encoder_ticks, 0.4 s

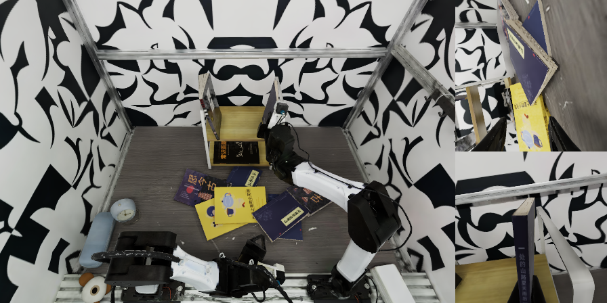R joints 34 101 74 29 38 6, 497 -98 321, 100 -7 0, -7 -99 -11, 6. L joints -92 94 34 19 -51 57, 122 -45 81, 76 -49 -42, -34 25 -91, 42. Camera -120 67 891, 62 -1 -78, -1 -100 0
2436,3201,2891,2375,2477,2112,6,1005,3120,2432,2266,1468,2698,42

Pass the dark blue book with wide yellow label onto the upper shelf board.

2421,3215,2898,2405,2450,2115,0,1005,3120,2432,2266,1468,2698,43
